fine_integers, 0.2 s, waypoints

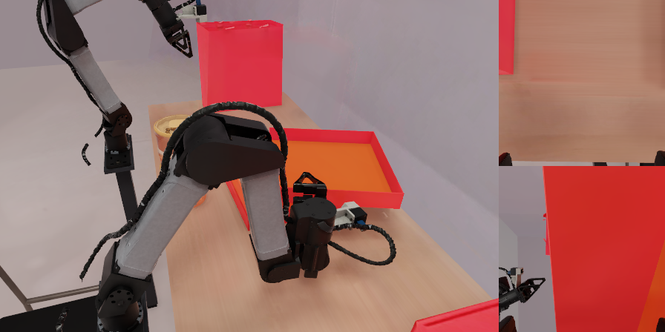R 400 -183 116, 36 93 0, 2 -1 -100, 92. L 248 374 298, 46 0 -89, 0 -100 0, 92. Camera 92 -737 586, 26 80 -54, 95 -30 1
39969,-18302,11622,-15595,2730,-3063,9205,24803,37389,29789,30499,-66,7507,9214

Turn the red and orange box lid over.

40739,-17706,10212,-15697,3309,-2787,9294,24804,37392,29786,30498,-67,7504,9320
